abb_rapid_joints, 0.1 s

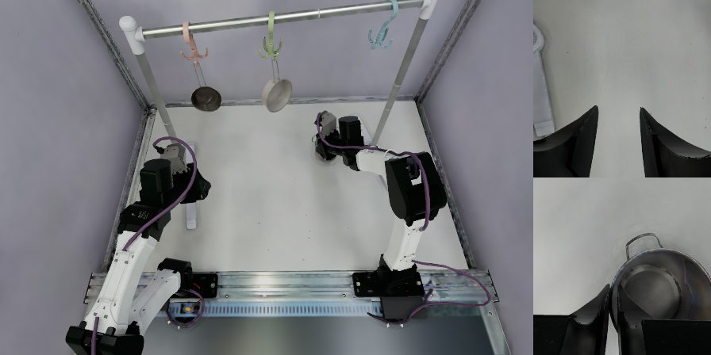R joints 14 109 62 12 -19 -14, 463 -135 69, 65 52 -56, 62 -79 -1, 7. L joints -10 43 47 -38 6 -19, 242 232 219, 78 -26 -57, -7 -94 34, 38. Camera -164 15 973, 49 4 -87, 0 -100 -4
T_ROB_R: MoveAbsJ [14.3,108.7,62.0,11.7,-19.4,-13.6], vmax, fine, tool0;
T_ROB_R: g_MoveTo 6.7;
T_ROB_L: MoveAbsJ [-10.4,43.3,47.0,-37.9,6.1,-19.0], vmax, fine, tool0;
T_ROB_L: g_MoveTo 38.5;

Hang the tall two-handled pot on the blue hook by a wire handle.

T_ROB_R: MoveAbsJ [11.9,96.9,62.9,0.3,-22.1,-11.6], vmax, fine, tool0;
T_ROB_R: g_MoveTo 0.0;
T_ROB_L: g_MoveTo 38.2;
